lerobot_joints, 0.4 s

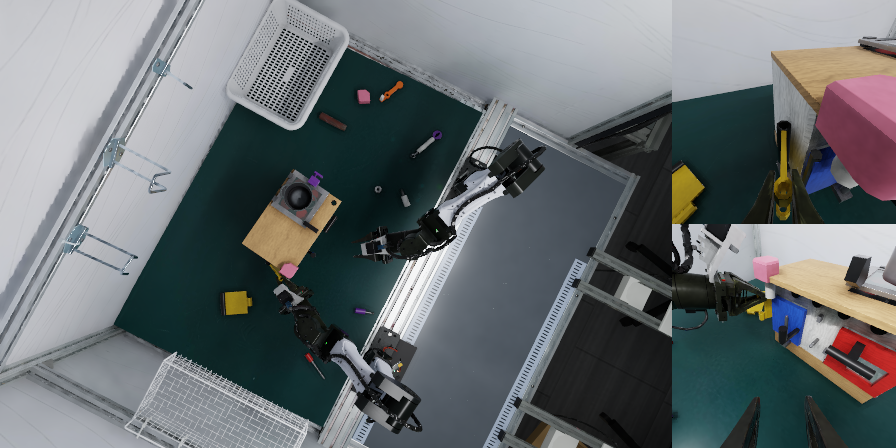R joints 68 80 35 21 28 11, 223 29 156, 75 56 -35, 60 -80 1, 36. L joints -8 82 23 44 17 2, 375 205 134, 88 -41 -25, -42 -91 1, 14. Camera 286 43 1378, 2 -4 -100, -89 -46 0
{"right_j1.pos": 67.6, "right_j2.pos": 80.0, "right_j3.pos": 34.6, "right_j4.pos": 21.0, "right_j5.pos": 28.3, "right_j6.pos": 11.1, "right_grip.pos": 39, "left_j1.pos": -7.8, "left_j2.pos": 82.5, "left_j3.pos": 22.5, "left_j4.pos": 44.0, "left_j5.pos": 16.8, "left_j6.pos": 1.6, "left_grip.pos": 15}

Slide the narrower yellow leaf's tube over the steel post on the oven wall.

{"right_j1.pos": 67.6, "right_j2.pos": 80.0, "right_j3.pos": 34.6, "right_j4.pos": 21.0, "right_j5.pos": 28.3, "right_j6.pos": 11.1, "right_grip.pos": 39, "left_j1.pos": -7.7, "left_j2.pos": 87.0, "left_j3.pos": 20.6, "left_j4.pos": 52.0, "left_j5.pos": 16.9, "left_j6.pos": 1.9, "left_grip.pos": 0}
